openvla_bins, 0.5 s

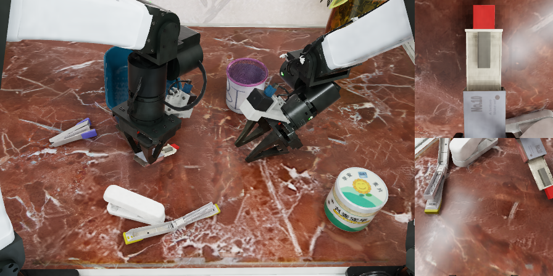R 74 21 667, -78 61 15, -43 -69 58, 38. L -111 27 633, -13 74 66, 78 49 -39, 30. Camera 571, 2 -65 -76

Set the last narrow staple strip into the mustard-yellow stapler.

128 128 128 129 128 128 104 128 138 140 173 156 105 75
